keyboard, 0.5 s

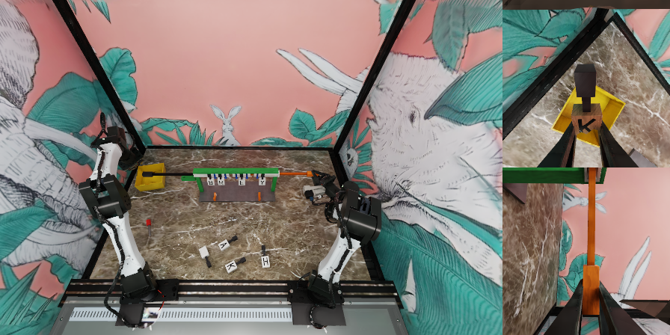R 294 737 565, -54 1 84, 0 -100 2, 18. L -542 769 633, -10 93 36, 71 -19 68, 29. Camera 897, 1 78 63, 100 -1 0

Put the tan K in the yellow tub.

R> x3 L> d1 f8 s2 k1 e1 x4
